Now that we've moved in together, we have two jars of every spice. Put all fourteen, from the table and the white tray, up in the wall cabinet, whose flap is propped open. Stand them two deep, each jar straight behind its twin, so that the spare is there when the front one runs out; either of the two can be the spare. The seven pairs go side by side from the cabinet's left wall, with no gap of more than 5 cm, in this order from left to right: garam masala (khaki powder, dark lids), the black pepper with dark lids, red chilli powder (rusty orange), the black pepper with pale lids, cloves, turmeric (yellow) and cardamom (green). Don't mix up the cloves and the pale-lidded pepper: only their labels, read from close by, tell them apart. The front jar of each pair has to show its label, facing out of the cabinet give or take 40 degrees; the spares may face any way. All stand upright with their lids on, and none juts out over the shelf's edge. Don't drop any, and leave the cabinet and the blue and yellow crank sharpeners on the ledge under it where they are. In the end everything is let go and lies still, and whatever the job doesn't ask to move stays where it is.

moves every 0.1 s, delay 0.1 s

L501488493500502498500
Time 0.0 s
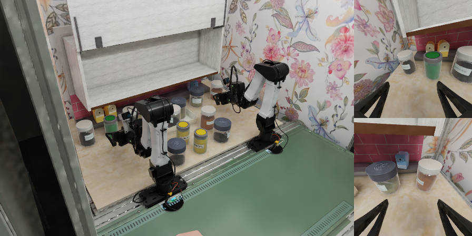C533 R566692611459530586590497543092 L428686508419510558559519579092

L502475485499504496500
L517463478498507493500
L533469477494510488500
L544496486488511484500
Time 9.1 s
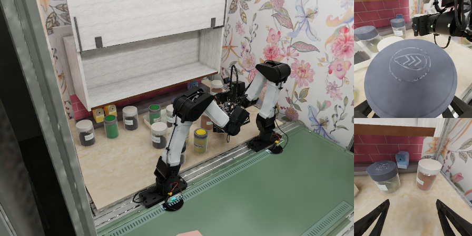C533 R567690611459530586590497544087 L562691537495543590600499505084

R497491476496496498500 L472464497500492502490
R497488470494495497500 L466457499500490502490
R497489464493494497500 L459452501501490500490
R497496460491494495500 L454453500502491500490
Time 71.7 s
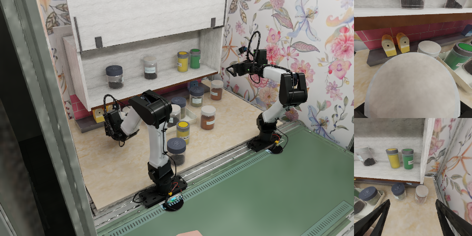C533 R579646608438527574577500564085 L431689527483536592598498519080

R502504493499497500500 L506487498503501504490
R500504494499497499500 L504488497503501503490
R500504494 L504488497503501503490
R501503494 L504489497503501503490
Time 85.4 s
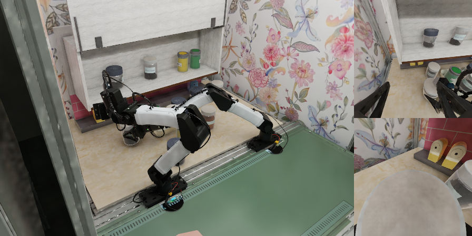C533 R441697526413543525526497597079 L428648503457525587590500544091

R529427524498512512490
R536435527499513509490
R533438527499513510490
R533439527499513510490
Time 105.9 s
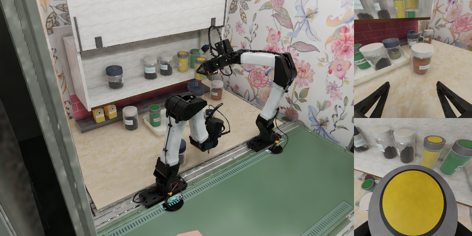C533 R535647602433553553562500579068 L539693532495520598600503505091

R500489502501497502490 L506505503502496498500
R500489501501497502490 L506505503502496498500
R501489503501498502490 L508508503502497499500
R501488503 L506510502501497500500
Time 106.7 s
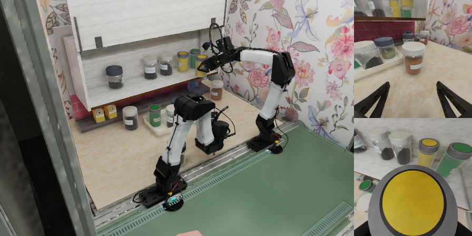C533 R536646606433553552561500579068 L546696534497517598600500503091

R500490500501498502490 L500508501500497501500
R499490499501498502490 L498506501500496501500
R498490497501497502490 L496506501500496501500
R498490497501497502490 L496506501500496501500
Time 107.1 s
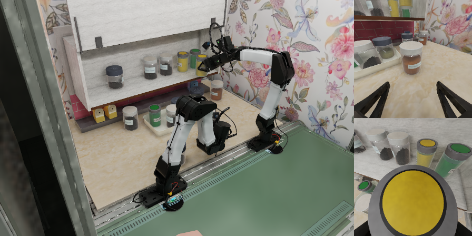C533 R536645607433553552561500579068 L547697534497517599600500503091

R498490497501498503490 L496506501500496501500
R499490497501498503490 L496506501500496501500
R499491497 L496505501500497501500
R499491498 L497502500
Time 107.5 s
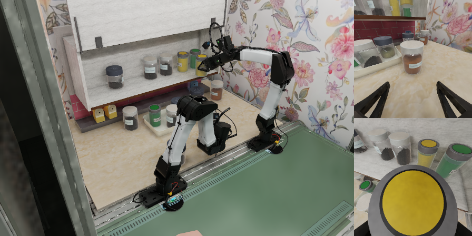C533 R536645607432553551560500580068 L547698534495517598600501505091

R500492498
R500494499
R501495499
R501495499
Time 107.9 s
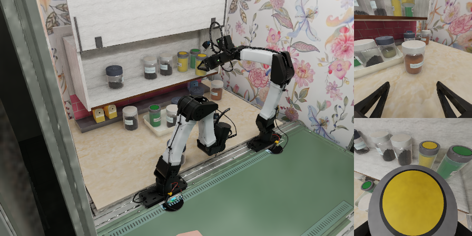C533 R536644606431553550559501580068 L546698534493516598600501507091

R501495499
R501496499
R501498500
hold
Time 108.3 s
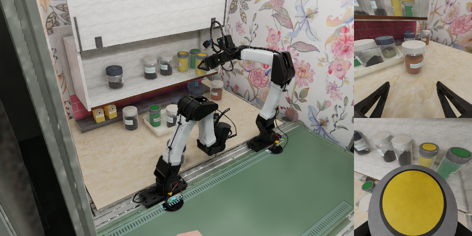C533 R536643606431552551559500581068 L546698534493516598600501507091

hold
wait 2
R492500510 L500504515
R485499520 L499507529
R479498527501500500490 L500508539
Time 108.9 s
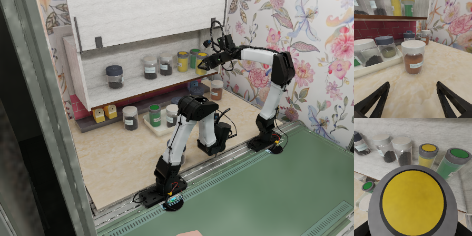C533 R535642607431551551559500580068 L547699535493516598600500507091

R477511530 L497507543
R478524528 L500506541500503501500
R478525528 L502507540500504502500
R477519529 L502509540499504503500
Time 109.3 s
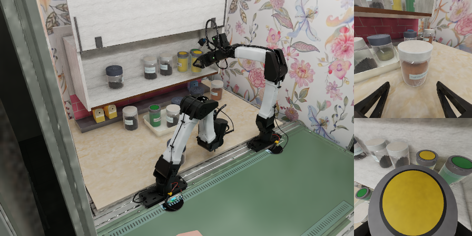C533 R529644615431551551560500580068 L545702548491516598600499509091

R477511529 L500508539499503503500
R478507528 L500508538499503502500
R482508522 L500508530499503503500
R486511518 L500509523498503503500
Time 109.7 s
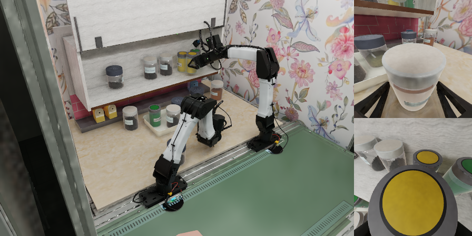C533 R523647623431551552560500580068 L545704561491515598600498509091

R491517511 L500508513498503503500
R494520507 L500505507498503503500
R495520505 L499503504498502503500
R496522504 L499503503498502503500
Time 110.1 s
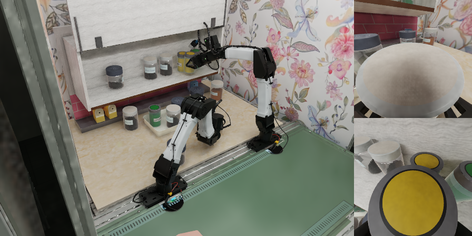C533 R520648625430549552560500580068 L545705564493516598600499507091

R497524502498500498518 L498502504498501503468
R498524502497500498518 L498502504499501503468
R498523501497500497515 L498501503499501502482
R500529499494500495500 L498501502499501502482
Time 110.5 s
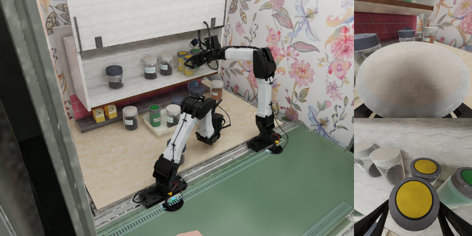C533 R519646627429544554560498580084 L545706565494517598600500506079

R501533497493500494500 L499501501499500501482
R502535497492500493500
R511532489491500493500 L501493495
R519524481492500493500 L502486490500500500490
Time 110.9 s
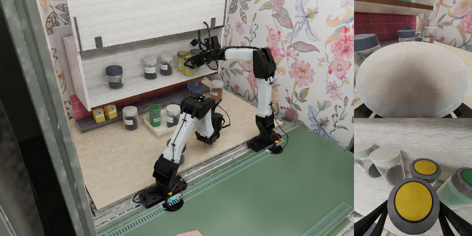C533 R519647627429545554560499580085 L545706565494517598600500506079

R529515474493500494500 L501473490
R536497470497500497500 L499460491
R537486474501502501500 L493448494502497498490
R534488479502504502500 L488438496505495495490
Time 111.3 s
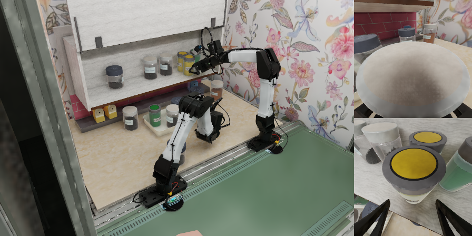C533 R528654620432552551561501579085 L544704564493522597600505506079

R522496487501504502500 L489447497506495495490
R519505492501506502500 L483450495506494495490
R521509493502508503500 L475454495505493496490
R526510493503511503500 L469451494505491496490
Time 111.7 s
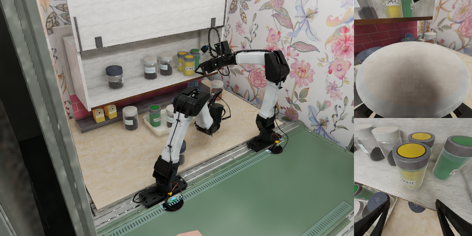C533 R535654615433551553563501578085 L542693563492521597600505507079

R526507495505513505507 L465444495506490495490
R524504499507514506507 L463443495507490494490
R522506501507514506500 L464449495507491495490
R521508503507515506500 L461455495506490496490
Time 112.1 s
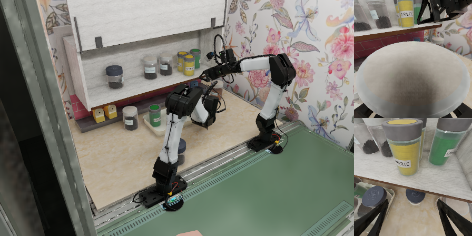C533 R543661611437549560569502572091 L532681562486521597599505514079

R520509505508516506500 L460458495505490496490
R519508505508516506500 L462460494505491496490
R519508507509517506500 L460458494506490496490
R518507507509517506500 L459458494507490496490
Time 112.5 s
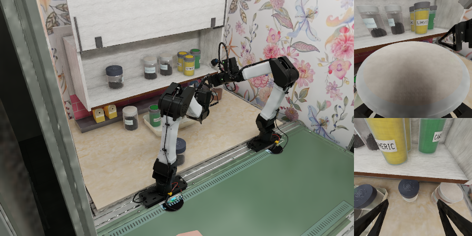C533 R549670612444546569578501562091 L520674562477521595597505522079

R518506507509516506500 L461461494507491496490
R518506507510517506500 L460461494507491496490
R517509507510518506500 L459461494507491497490
R516512506509517506500 L461462494507492497490
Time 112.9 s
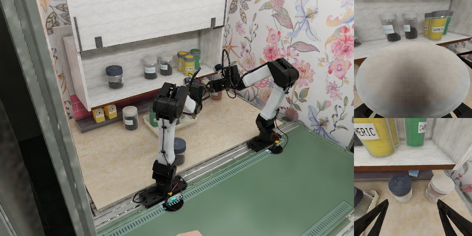C533 R554676612453540579586500551091 L507667562468521592595505531079

R516516507508518505500 L461461495507492497490
R518516508509518505500 L461460495508492497490
R517514507509518506500 L463458496508493497490
R518514507510518506500 L463454497509493496490
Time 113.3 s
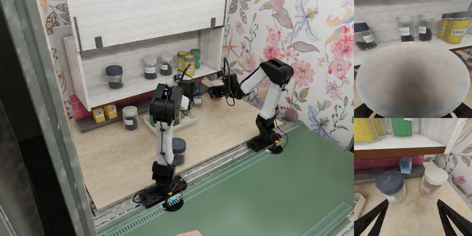C533 R559685613465535587592499538091 L493664560459523588591507540079

R517511507510519506500 L464451498511493496490
R516509506510518505500 L466450499512494497490
R513502505509514505500 L477455499511496497490
R513500504509513505500 L482458499511497497490
